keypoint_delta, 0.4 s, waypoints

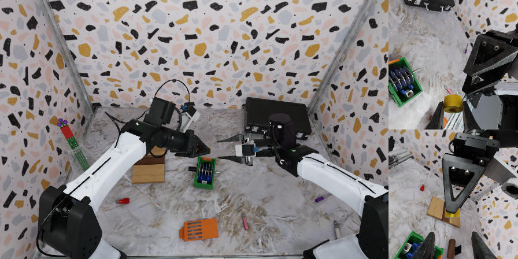R 106 582 433, -98 20 7, -8 -62 78, 46. L 47 586 431, 83 54 16, 54 -70 -48, 23. Camera 848, 2 75 66, 100 -3 0

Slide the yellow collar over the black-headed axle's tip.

R490501501498494500499499493 L500500500488516511513483489
